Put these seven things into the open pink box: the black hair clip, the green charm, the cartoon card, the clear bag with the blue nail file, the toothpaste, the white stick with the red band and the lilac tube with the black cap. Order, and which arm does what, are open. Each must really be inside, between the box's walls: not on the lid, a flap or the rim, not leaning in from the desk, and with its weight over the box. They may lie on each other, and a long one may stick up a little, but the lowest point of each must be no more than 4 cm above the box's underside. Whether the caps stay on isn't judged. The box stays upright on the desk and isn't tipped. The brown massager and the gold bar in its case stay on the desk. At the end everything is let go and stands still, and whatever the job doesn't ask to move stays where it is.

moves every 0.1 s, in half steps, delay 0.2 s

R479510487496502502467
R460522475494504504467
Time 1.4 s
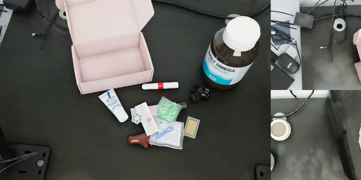C563 R600564333506586550600498491092 L425568351506588547599499490092

R443528460492506507485
R437524452493512509500
R439524452495514508500
R441528454493518509500
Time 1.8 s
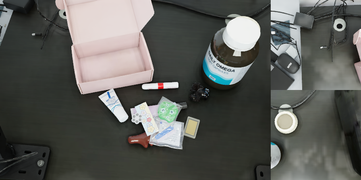C563 R593569330502589546600501493060 L425568351506588547599499490092

R443530452491518509500
R445528454490520507500
R445528456492520507500
R445530456492522507500
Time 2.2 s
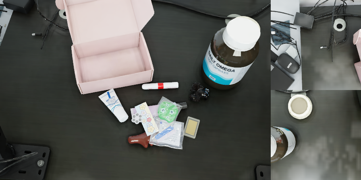C563 R581574322499592540599505491060 L425568351506588547599499490092

R449530455492522507500
R449530457492524507500
R447530457492524507500
R447530459492524507500
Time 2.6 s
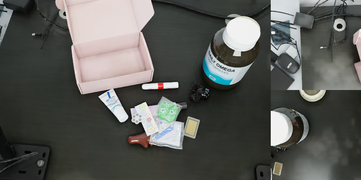C563 R569580315496594534599508488060 L425568351506588547599499490092

R447532463493526509500
R446532467493526509500
R442532474495526508500
R437536484494524506500
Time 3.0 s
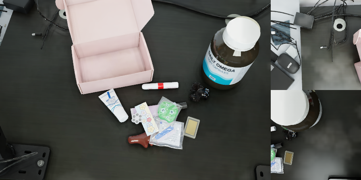C563 R558586307495596527598510484060 L425568351506588547599499490092

R433542488492524507500
R435542490490522505500
R433542494490520507500
R430544497490518507500
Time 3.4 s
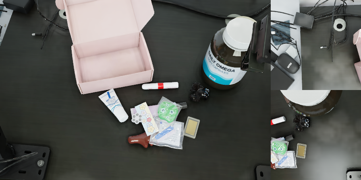C563 R547592303493597522597513477060 L425568351506588547599499490092

R430546497488516507500
R431550494486516507500
R431552494486516507500
R433552492486514507500
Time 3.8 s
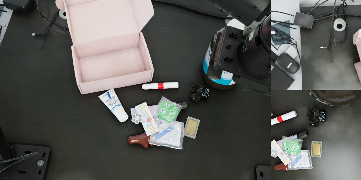C563 R535599303491598518594514470060 L425568351506588547599499490092

R441560494486512507500
R453560493486512505500
R465556492488510503500
R471548492490508503500
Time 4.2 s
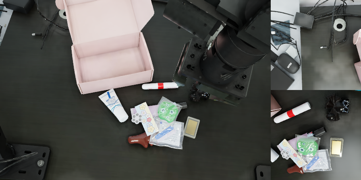C563 R524608304488598513592516464060 L425568351506588547599499490092

R480534493492506503500
R486530495494504502500
R488526497
R490526497
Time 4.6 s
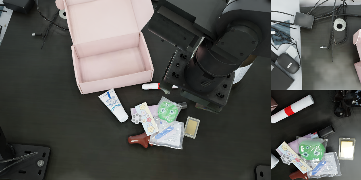C563 R520615303486599509590516460060 L425568351506588547599499490092

R492526497496502500500
R492524497
R494524496
R494522498
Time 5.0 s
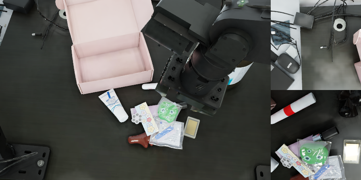C563 R519619303485599508590516460060 L425568351506588547599499490092

R494520498496502498500
R496514498
R496508498
R496504500
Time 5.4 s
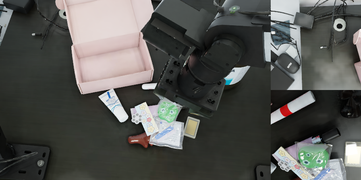C563 R518621303486599506590516459060 L425568351506588547599499490092

R496504500
R496504500
R496504500
R496504502
R496504502
R496502500
R496502500
hold
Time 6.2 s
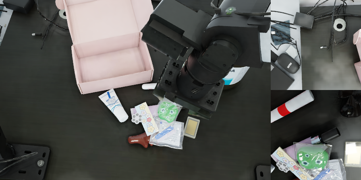C563 R518622303486599506590515459060 L425568351506588547599499490092

hold
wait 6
R494518502
R488534503
R492544501
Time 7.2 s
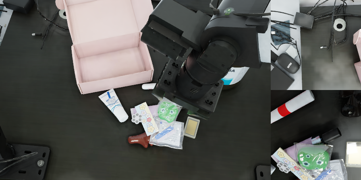C563 R517622303485599506589516458060 L425568351506588547599499490092

R502532496
R504524498
R502522500
R502524498
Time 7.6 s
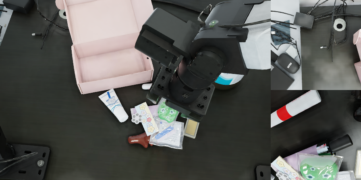C563 R515628304485599506590516458060 L425568351506588547599499490092

R504524498
R504522498
R504522498
R504522498
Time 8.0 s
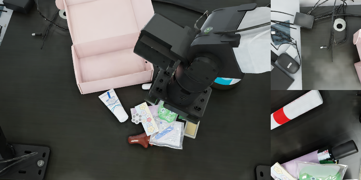C563 R515631304485599506589516458060 L425568351506588547599499490092

R504516498
R506510498
R506506498
R506504498
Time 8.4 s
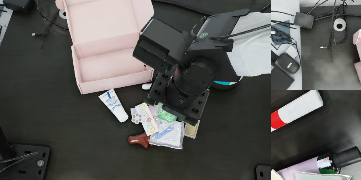C563 R514634304485599506589516458060 L425568351506588547599499490092

R504504498
R504504498
R504504498
R504504498
R506504498
R504502498
R504502500
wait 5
R502500500500500500460
R502500500500500500460
R502500500500500500460
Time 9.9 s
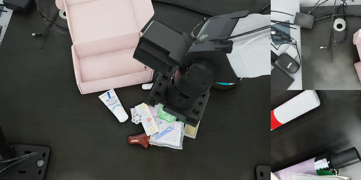C563 R515634304486599506590515458051 L425568351506588547599499490092

R500500500500500500462
R500500500502500500462
R500500500502500500462
hold
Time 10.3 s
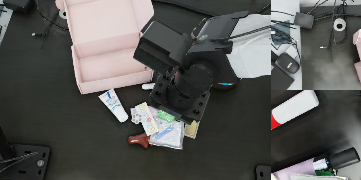C563 R515635304486599506590515458039 L425568351506588547599499490092

hold
hold
hold
hold
R500498504
R500498504
R500498504
R500498504
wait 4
R496472504502500504490
R492446505503500508490
R493408511506488504490
R483374519508476503490
R459388545512466505490
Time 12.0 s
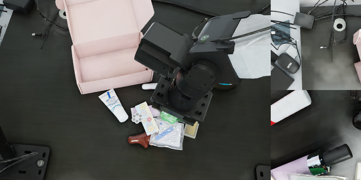C563 R517633303489599505590512458039 L425568351506588547599499490092

R444418564512462503490
R450454561510464499490
R454480565505464492490
R452486567503462490490
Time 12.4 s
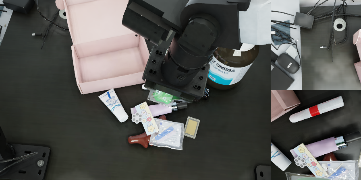C563 R511617308487599508595515472039 L425568351506588547599499490092

R450486569505464492490
R449486572506462494490
R451486571503460492490
R450488569504462494490
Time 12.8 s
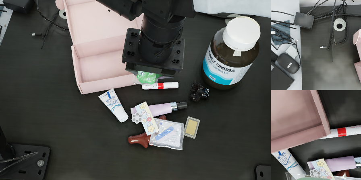C563 R503616318491599507599509488039 L425568351506588547599499490092

R458514565503460492490
R464538560501458488490
R475540548499464488490
R490552533499474492490
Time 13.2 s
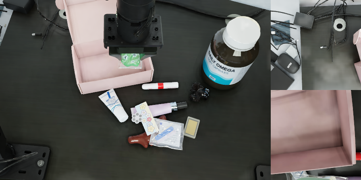C563 R495616328495600508600505505039 L425568351506588547599499490092

R499552520500482496490
R505554514500488498490
R514560505495492492490
R514548503493494492490
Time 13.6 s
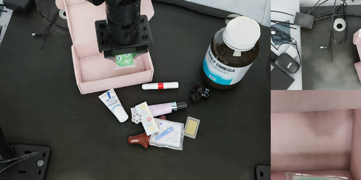C563 R492624332497600508598502517039 L425568351506588547599499490092

R510542505496496494490
R509538507
R510538505
R510538505496498496490
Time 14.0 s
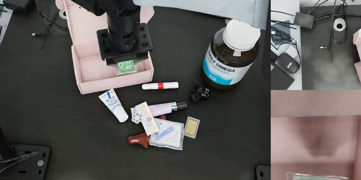C563 R492630332498600508598500520039 L425568351506588547599499490092

R510536505496498496490
R510534505496498496490
R510534505496498496490
R510532505496498496490
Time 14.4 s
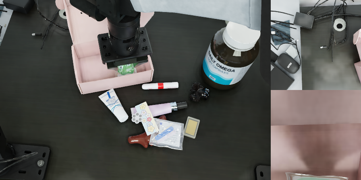C563 R492633333498600508598500520039 L425568351506588547599499490092

R510526505496498496490
R510520505496500496490
R510518505
R508516505
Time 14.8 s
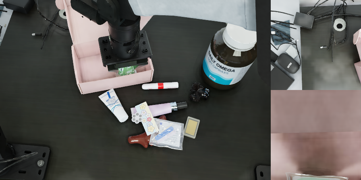C563 R493635333499600508598500520039 L425568351506588547599499490092

R508516503
R508516505
R508516503
R508516503
R508516505
R508516503
R508516503
R508516503
R508516503
R508516505
R508516505
R508516503
R508516503
R508516503
R508516503
R508516505
R508514503
R506508502
R502504500
hold
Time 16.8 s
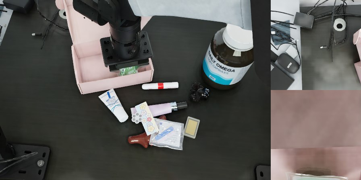C563 R494637333500600507598499519039 L425568351506588547599499490092

hold
R502504500498498500514
R500504500498498500512
R500504500498498500510
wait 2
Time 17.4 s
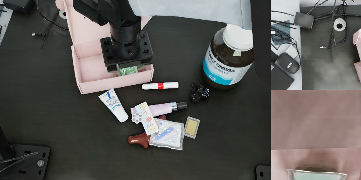C563 R494637333500600507598499520049 L425568351506588547599499490092

hold
R494478502500498502500
R488454505502500506500
R486418505503496508500
R484388505503492508500
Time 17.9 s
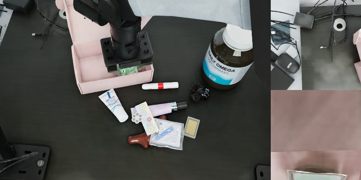C563 R494637333501600506598498520049 L425568351506588547599499490092

R486380499505476508522
R488382493505464510522
R504404470505454510511
R511410453505448512500
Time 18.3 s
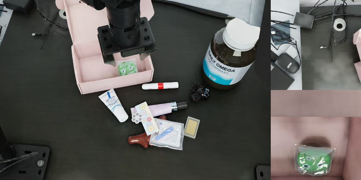C563 R495626333503600504596496526066 L425568351506588547599499490092

R526428434503446510500
R531448420501444508500
R530468414498444504500
R532476414498444504500
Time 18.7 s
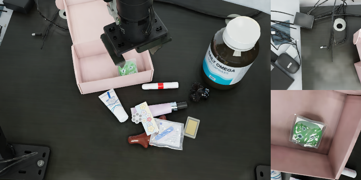C563 R500618327502600505588496547071 L425568351506588547599499490092

R533476418498444506500
R535474418498444506500
R533474418499444508500
R533478418497444508500
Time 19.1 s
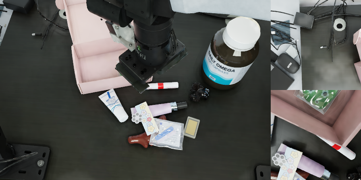C563 R508618315504600503573495569071 L425568351506588547599499490092

R535482418496444506500
R533486422496446506500
R518486443497460508500
R511496453497464508500
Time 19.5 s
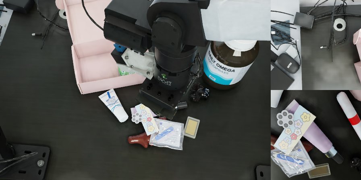C563 R515618303505600502552496586071 L425568351506588547599499490092

R509506459497468508500
R511508457497468508500
R508502463497474508500
R500498472497480508500
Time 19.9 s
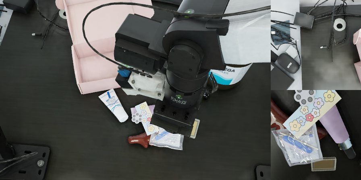C563 R519621298505600501536497593071 L425568351506588547599499490092

R497500478497484508500
R495502480499486508500
R497502480499488508500
R497500482497488508500
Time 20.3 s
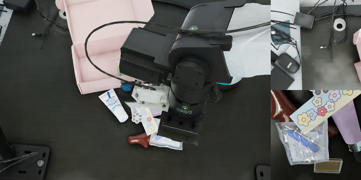C563 R520624295505600501528498596071 L425568351506588547599499490092

R497500484497490508500
R495498484497490508500
R495494484499492508500
R493490486499494508500
